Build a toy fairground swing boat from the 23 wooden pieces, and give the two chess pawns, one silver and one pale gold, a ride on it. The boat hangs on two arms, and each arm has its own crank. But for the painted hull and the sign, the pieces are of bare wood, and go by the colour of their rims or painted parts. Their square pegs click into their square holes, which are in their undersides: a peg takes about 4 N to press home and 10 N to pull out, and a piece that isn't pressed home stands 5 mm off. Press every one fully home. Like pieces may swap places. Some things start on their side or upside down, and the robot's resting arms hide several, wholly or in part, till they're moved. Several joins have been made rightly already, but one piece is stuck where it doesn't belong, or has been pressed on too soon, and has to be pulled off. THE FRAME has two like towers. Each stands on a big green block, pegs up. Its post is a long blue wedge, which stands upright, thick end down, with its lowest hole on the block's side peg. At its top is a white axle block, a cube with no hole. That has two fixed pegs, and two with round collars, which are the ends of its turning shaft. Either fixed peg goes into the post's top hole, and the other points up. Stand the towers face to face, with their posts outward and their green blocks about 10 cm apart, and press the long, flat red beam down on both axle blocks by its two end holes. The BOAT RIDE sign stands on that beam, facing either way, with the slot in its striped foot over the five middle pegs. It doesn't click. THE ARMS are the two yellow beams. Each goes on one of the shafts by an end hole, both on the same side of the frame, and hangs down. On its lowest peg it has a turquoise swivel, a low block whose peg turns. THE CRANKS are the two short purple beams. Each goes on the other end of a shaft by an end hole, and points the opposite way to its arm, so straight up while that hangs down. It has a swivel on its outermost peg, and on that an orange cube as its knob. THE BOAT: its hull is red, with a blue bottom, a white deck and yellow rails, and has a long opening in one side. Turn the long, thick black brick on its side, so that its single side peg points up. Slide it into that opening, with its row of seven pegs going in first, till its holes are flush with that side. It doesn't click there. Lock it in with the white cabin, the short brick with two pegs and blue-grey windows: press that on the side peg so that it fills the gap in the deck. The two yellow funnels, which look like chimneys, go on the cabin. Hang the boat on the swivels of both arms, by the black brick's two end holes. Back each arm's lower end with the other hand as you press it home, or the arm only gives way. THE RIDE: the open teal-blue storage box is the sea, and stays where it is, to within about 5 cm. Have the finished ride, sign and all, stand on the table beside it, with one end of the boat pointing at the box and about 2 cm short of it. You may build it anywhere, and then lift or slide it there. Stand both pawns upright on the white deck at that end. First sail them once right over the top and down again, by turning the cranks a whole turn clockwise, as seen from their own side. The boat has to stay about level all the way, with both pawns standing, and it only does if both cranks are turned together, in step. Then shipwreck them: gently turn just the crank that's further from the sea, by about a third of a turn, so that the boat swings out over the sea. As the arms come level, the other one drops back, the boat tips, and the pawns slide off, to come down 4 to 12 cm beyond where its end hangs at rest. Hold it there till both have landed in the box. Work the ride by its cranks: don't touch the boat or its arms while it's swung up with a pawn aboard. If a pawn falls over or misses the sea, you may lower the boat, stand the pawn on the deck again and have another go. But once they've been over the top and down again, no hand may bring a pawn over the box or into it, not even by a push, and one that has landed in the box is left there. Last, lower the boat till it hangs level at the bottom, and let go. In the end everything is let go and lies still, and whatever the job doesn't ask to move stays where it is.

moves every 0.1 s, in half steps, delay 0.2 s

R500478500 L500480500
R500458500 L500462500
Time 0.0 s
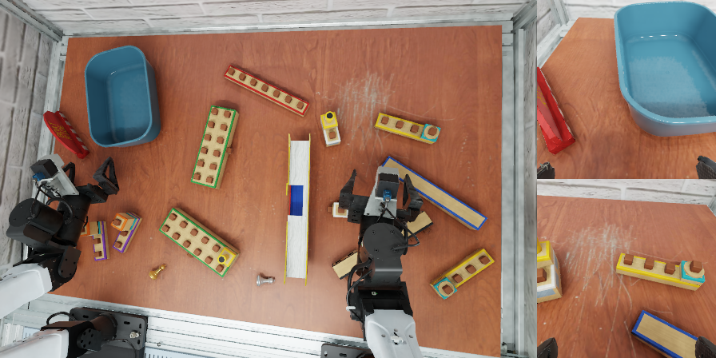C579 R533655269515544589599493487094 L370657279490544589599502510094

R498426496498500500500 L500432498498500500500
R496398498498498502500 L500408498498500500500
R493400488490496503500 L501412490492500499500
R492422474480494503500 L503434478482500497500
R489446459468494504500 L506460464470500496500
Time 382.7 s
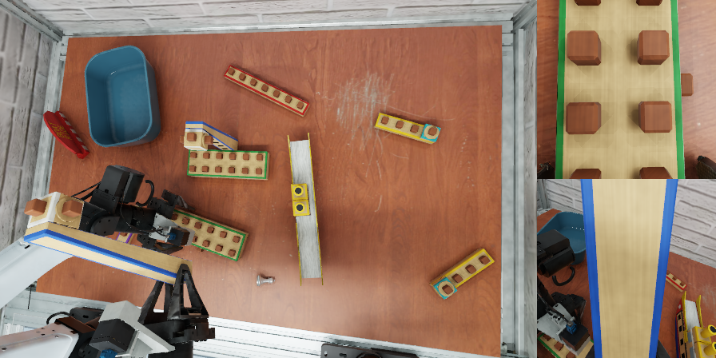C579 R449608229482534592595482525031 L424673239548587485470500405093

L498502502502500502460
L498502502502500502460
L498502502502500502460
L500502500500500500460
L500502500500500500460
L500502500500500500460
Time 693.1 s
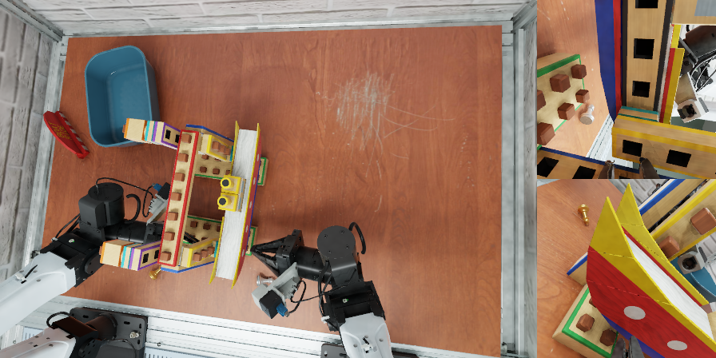C579 R470650231405528512491435575004 L443647233595527482527404498016

R504486506506500502500 L499496512506498500500
R504486504506500502500 L499496510
R504486504506500502500 L501498508
R504486504506500502500 L500498506
R504486504506500502500 L500498506
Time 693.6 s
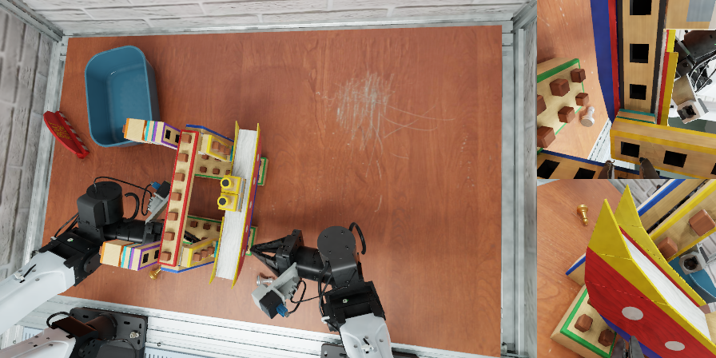C579 R470649231405527512491434575004 L443647234595526483526404496016

R504486504506498502500 L500500506
R504488504 L500500504
R502492504 L500500504
R500492502 L500500504
R500492504 L500500504
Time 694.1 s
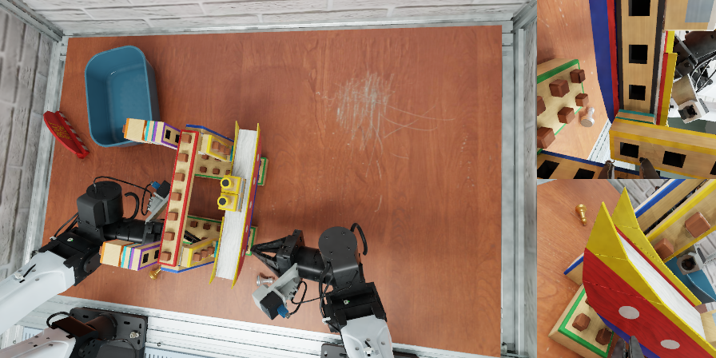C579 R470649231405527513491433574004 L443646234595526483526404496016

R500492504 L500500504
R508492503 L492500505
R516492501 L486500507
R518492501 L474500508
R514490499 L466500504
R510490497 L460500501
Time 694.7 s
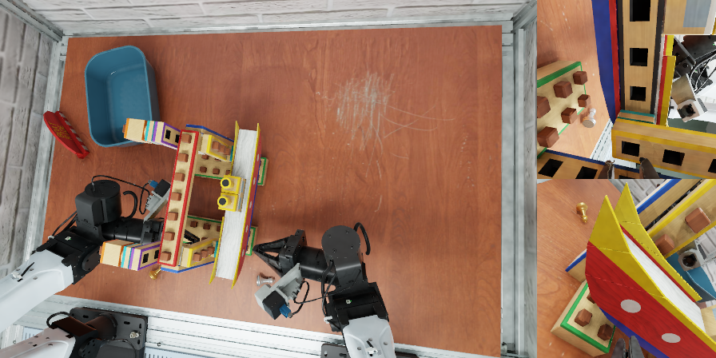C579 R472649231405527513491433574004 L442646235595527485527404495016

R506492498 L458500495496502500500
R506492500 L446498503497494510500
R504490500 L435496512495486520500
R502490502 L425496525498478530500
R502490502 L422496531502476536500
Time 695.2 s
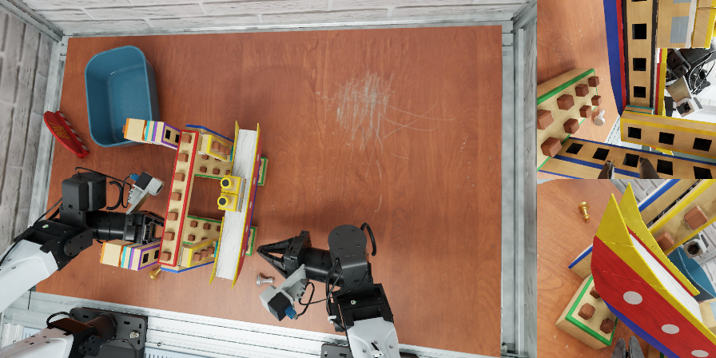C579 R473649231405527513491433574004 L434645239595529489529404493016

R500490502 L447506513500484528500
R500490504 L445514516496482530500
R500490504 L439516522496478534500
R500490504 L449510521496482528500
R500490504 L444506530502478532500
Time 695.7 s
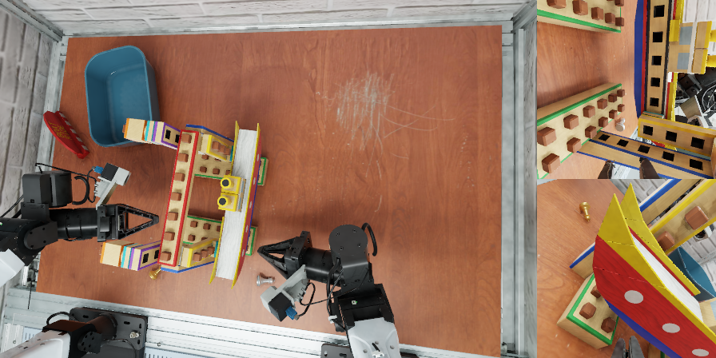C579 R474649231405527513491433574004 L420643247589546505546411496016

R500490504 L438510532500476534500
R500490504 L447512523498480528500
R500490504 L440510532498476530500
R500492504 L436512534498474532500
R500494502 L448510525498478526500
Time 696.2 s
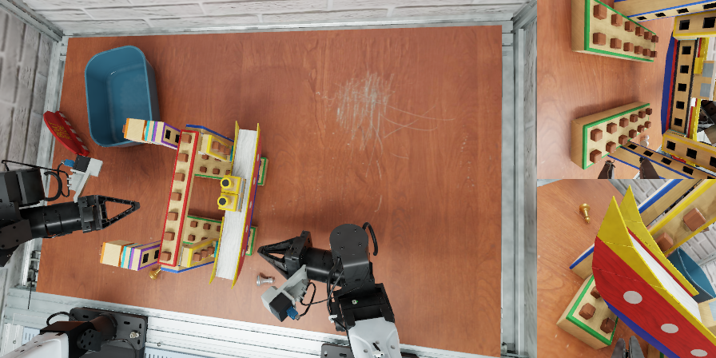C579 R474648231404527512491433574004 L410643254578560519561421499016

R500496502 L440510532500474528500
R498496504 L434510536500472532500
R498496504 L446510532500476526500
R498496504 L436508540504472530500
R500496504 L431510545506470534500
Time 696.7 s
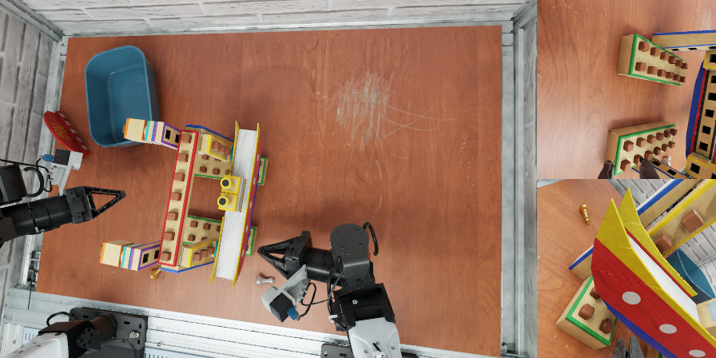C579 R474648231404527512491433574004 L399645260563572530573432507016

R498496504 L440506538504474528500
R500496502 L433502546508472530500
R500496502 L427504551508470532500
L439506542506474526500
L433510546506472530500
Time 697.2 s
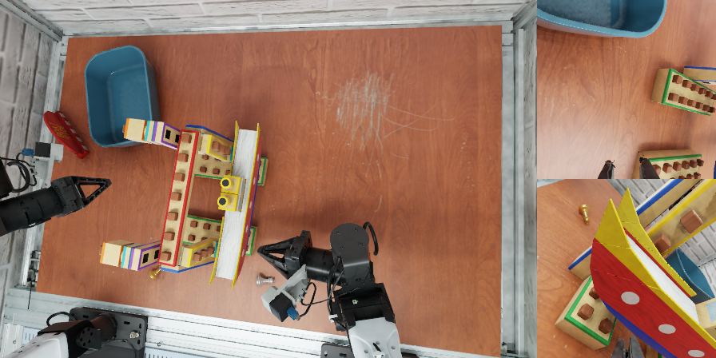C579 R474648231404527512491433574004 L389646266545580540582445516016

L425516551506468534500
L437516542504472528500
L429520547504470530500
L421518553506466532500
L433516546506472526500
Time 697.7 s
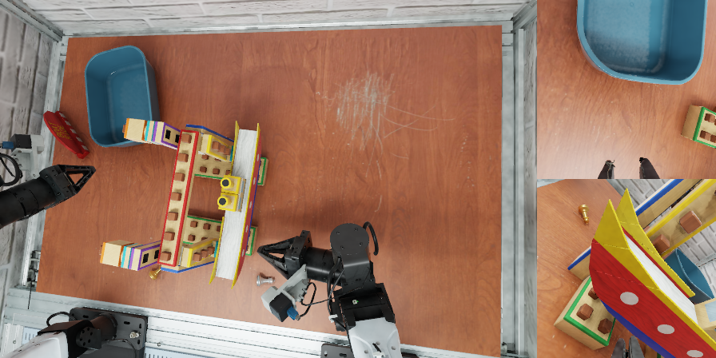C579 R474648231404526512491433573004 L379646272527583548588458524016

L427516549508470530500
L419516553508466534500
L433514546508472528500
L425516551508468530500
L419514551510466533500
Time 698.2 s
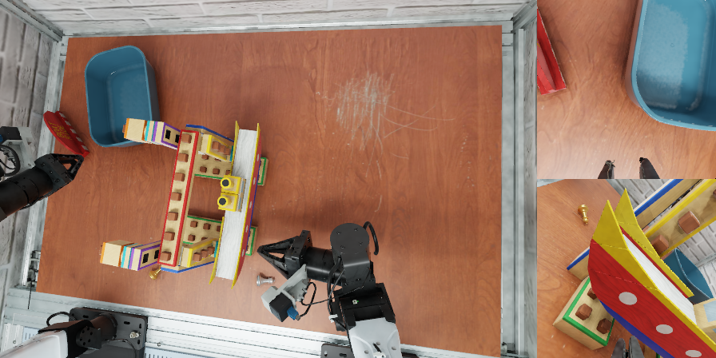C579 R474648231404526512491433573004 L368649280504584553589473536016

L431512545510470527500
L429514545510470529500
L429512543510470529500
L431512545510470527500
L436512538510472525500
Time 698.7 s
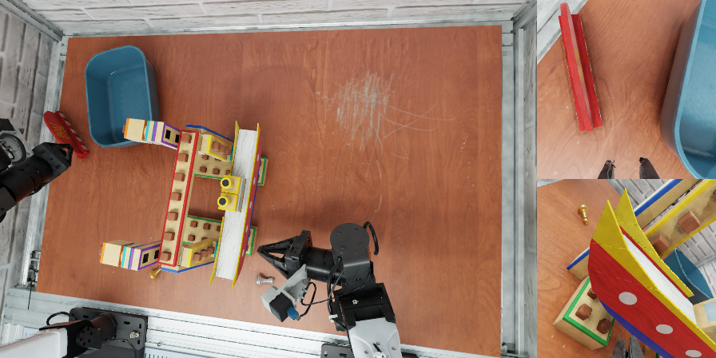C579 R474648231404526512491433573004 L358651286485582555587484546016

L444510534509474521500
L450508529509478519500
L461506523507482514500
L465506518507484512500
L469508516505484512500
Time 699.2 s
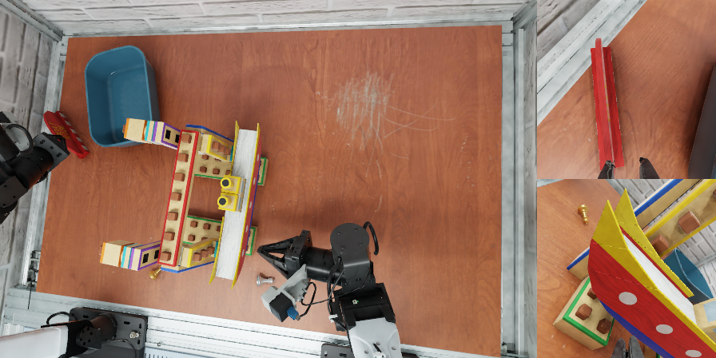C579 R474648231404526512491433573004 L349654292468577556583495556016

L469510516505484512500
L471514516505486510500
L473512514505486510500
L475510514505488508500
L477510512505488508500
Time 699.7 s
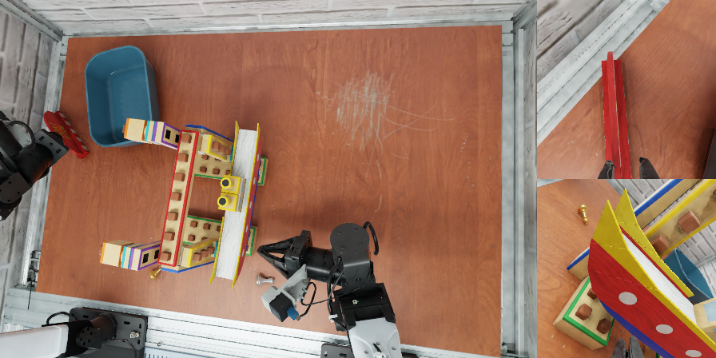C579 R474648231404526512491433573004 L346654294462574555581498559016

L481510511502488506500
L483510509502488506500
L482510507502490504500
L484512505502490504500
L486512505502492504500
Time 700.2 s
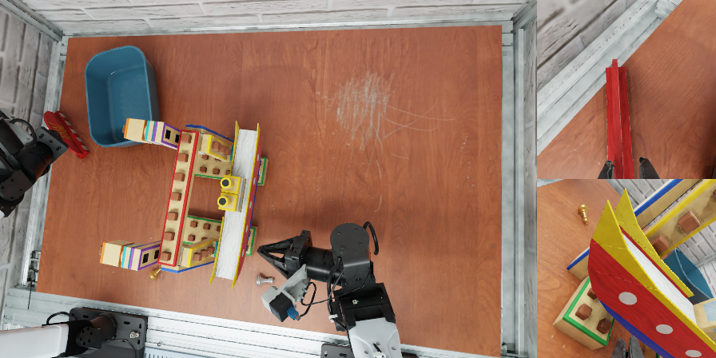C579 R474648231404526512491433573004 L345655295459572555580499561016

L486512505500492504500
L488512503500492504500
L488514503500492504500
L488514503500492504500
L488514503500492504500
L488514503500492502500
L488514503500492502500
L490512503500494502500
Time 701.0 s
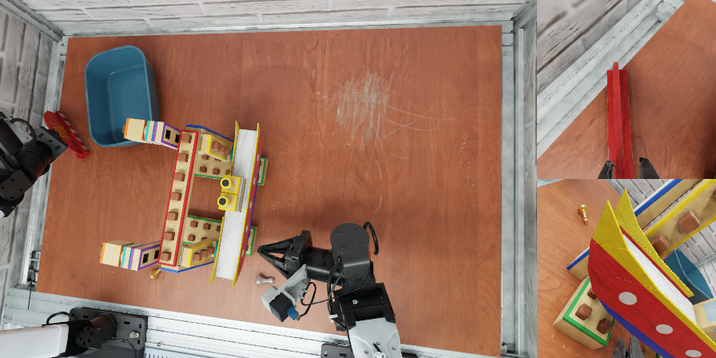C579 R474648231404526512491433573004 L344654295458572556579499561016

L492506503502494502500
L492504503502494502500
L492504503502494502500
L492506503500494502500
L492506503500494502500
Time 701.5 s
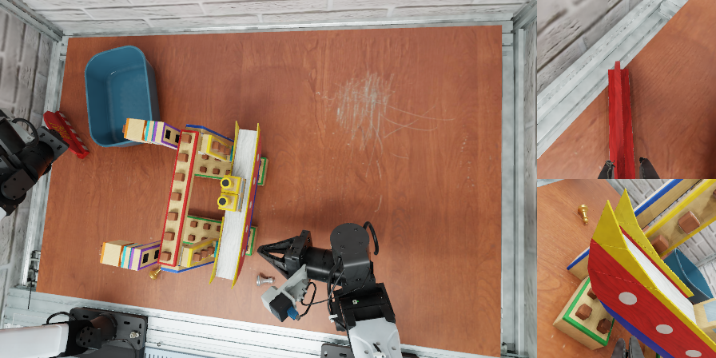C579 R474648231404526512491433573004 L344655296457572555579499562016

L492506503
L494506502
L494508500
L496506500
L496504500
L496504500
L496504500
L496504500
L496504502
L496504500
L498504502
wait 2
L494508506502498500526
L489516511500498500526
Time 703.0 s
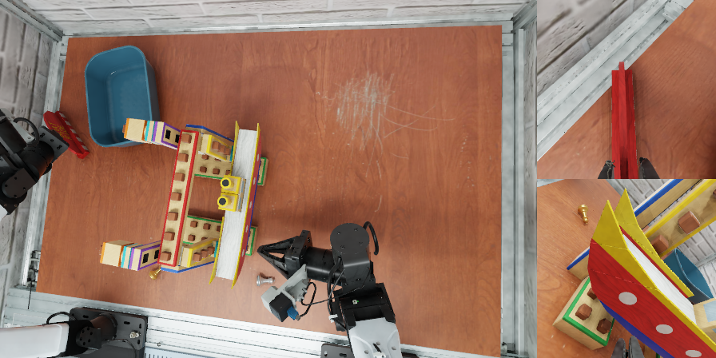C579 R474648231404526512491433573004 L343656296456572554578500563016

L483524517500498500515
L479526521
L483520519
L487516517
L491510517
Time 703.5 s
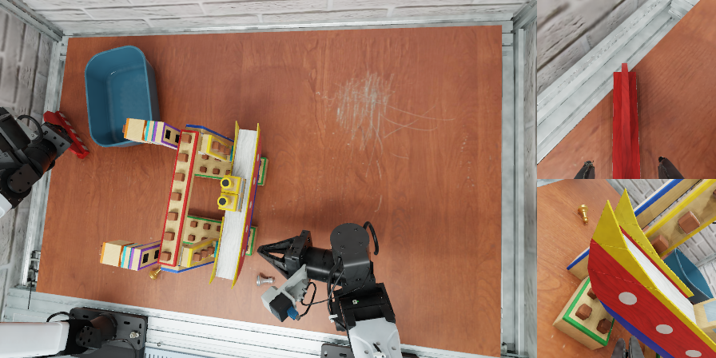C579 R474648231404526512491433573004 L341659297455572553577501564042

L491510517
L491510517
L493512514
L495512512
L497510510
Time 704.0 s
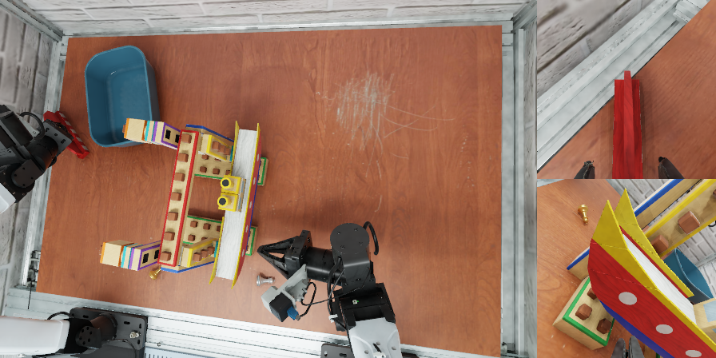C579 R474648231404526512491433573004 L339662300454572553576500565042

L499508508
L499506508
L501504508
L500504506
L502504504
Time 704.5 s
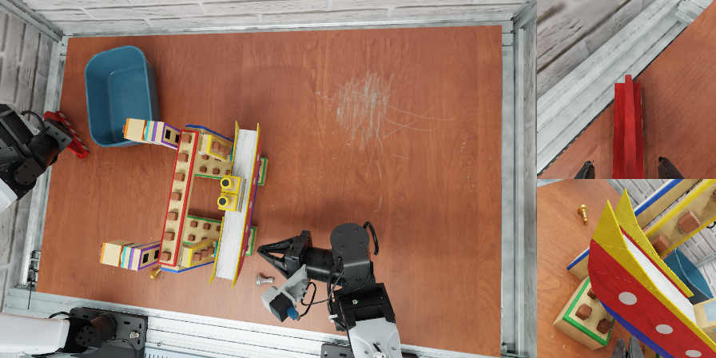C579 R474648231404526512491432573004 L337664301454571553576500566042

L502504504
L502504504
L502504504
L502504504
L502504502
L502506502
L502506502
L502506502
L502504502
L502504502
hold
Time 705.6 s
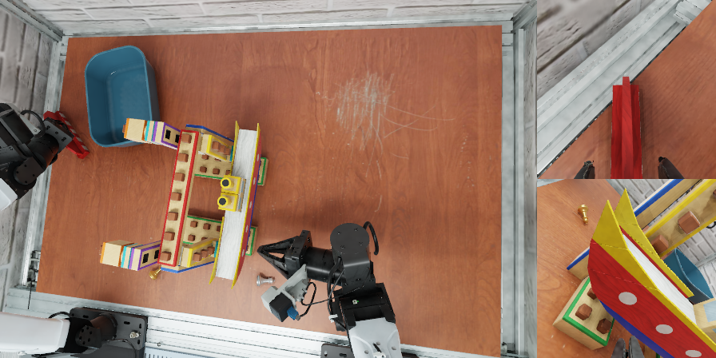C579 R474648231404526512491432573004 L337664301455571553576500565042

hold
hold
L500502500500502500460
L500502500500502500460
L500500500500500500479
L502502498500500500495
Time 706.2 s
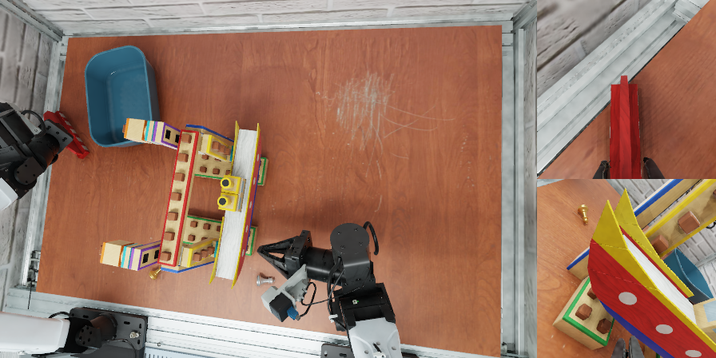C579 R474648231404526512491432573004 L338664302455571554577500564014

L502500500500500500495
L502502498500500500495
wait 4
L502486498
L502470498
L510428495500502500495
L519388491500504500495
L539350483502510500495
L555328478506512502495
L576334471504518502495
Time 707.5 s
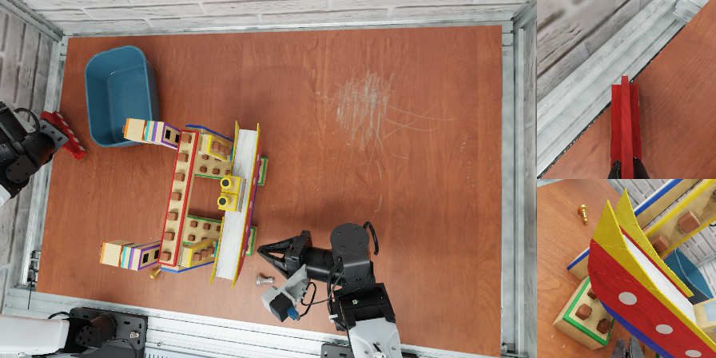C579 R474648231404526512491432573004 L338659301456573552577501564006

L588356460498520500495
L591376450494520500495
L589382446492520499495
L592382442492520501495
L592378442494520500495
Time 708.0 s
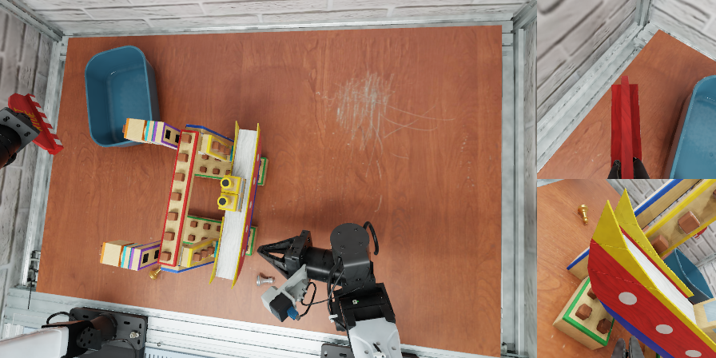C579 R474648231404526512491432573004 L352630298461570560583499555006

L596382436496520500495
L596386432496520500495
L596394428494520500495
L595398426494518500495
L597406424494518502495
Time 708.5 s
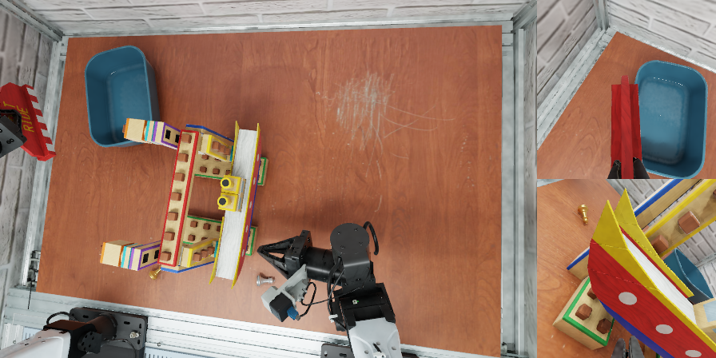C579 R474648231404526512491432573004 L370610293471570565591499542006

L597412420496518502495
L583430422496516502495
L570444429496512502495
L558454436494510502495
L535466450496504502495
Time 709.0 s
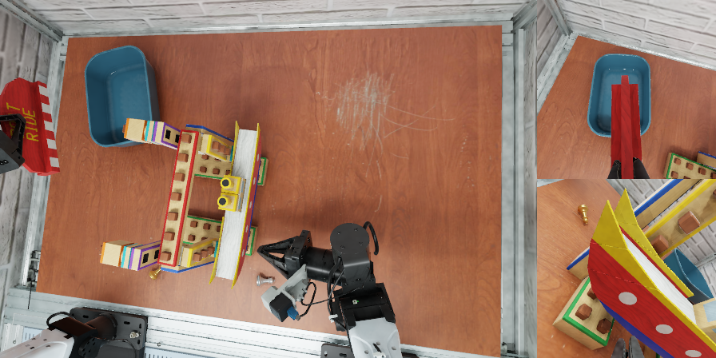C579 R474648231404526512491432573004 L395591283485570569597498523006

L539476455496504502495
L545488457494506504495
L563484454494510504495
L548484463496508504495
L544488461498506504495
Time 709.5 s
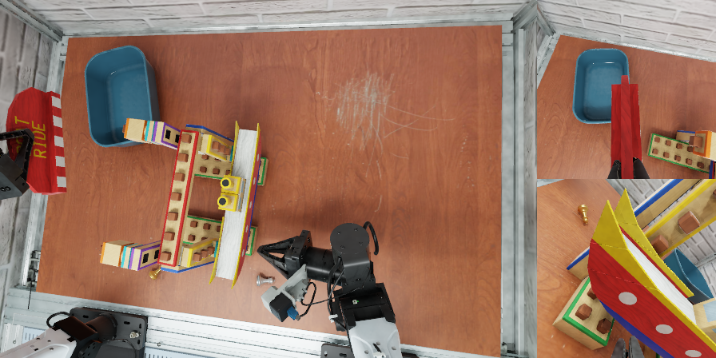C579 R474648231404526512491432573004 L408585276492571570599499513006

L545492459498506504495
L559492456498510504495
L548492465500508502495
L544500467500506502495
L546506465500506502495
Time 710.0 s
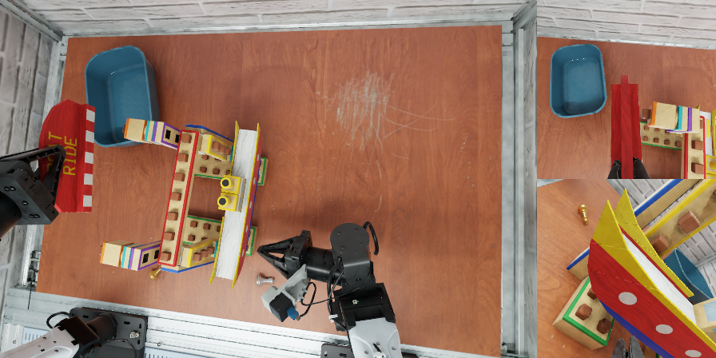C579 R474648231404526512491432573004 L421583270498571570600499503006

L560508462500510504495
L548508467500508504495
L544518471500506504495
L540522473502506502495
L544526473502506502495
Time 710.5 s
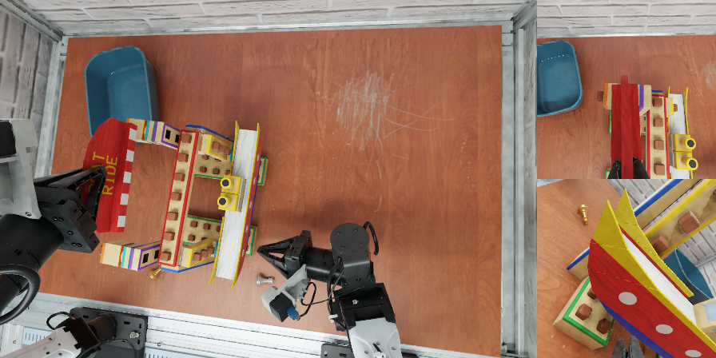C579 R474648231404526512491432573004 L436584264507572569600499491006

L537522478
L525516484504502498495
L515522491
L513528491504500500495
L507510490
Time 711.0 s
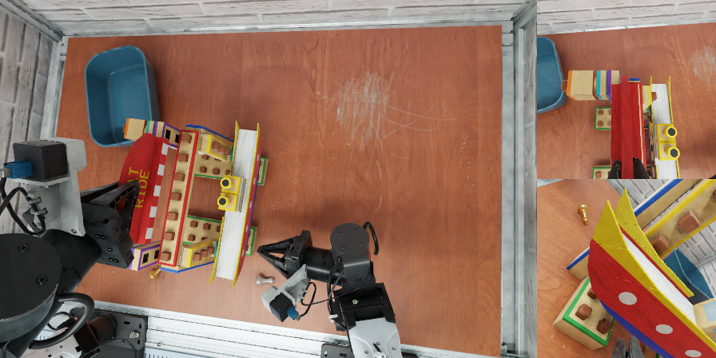C579 R474648231404526512491432573004 L444589260510573568599500486006

L503514484
L503520482
L503524480
L503528480494504500495
L501532478492504503495
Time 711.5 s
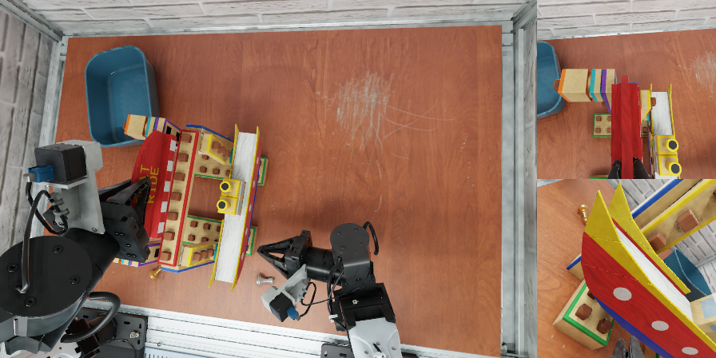C579 R474648231404526512491432573004 L446592261509569572599500487006

L501534478490504503495
L500536476488504503495
L500536474488506505495
L500538472486506505495
L500538472484506505495
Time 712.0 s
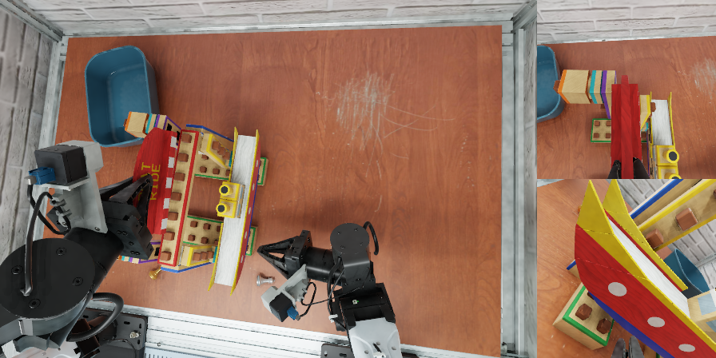C579 R474648231404526512491432573004 L446593262509566574599499488006

L500538470484506507495
L500538470484506507495
L500538470484506507495
L500538470484506507495
L500538470484506507495
L500538470484506507495
L498536472484506507495
L498536476484506507495
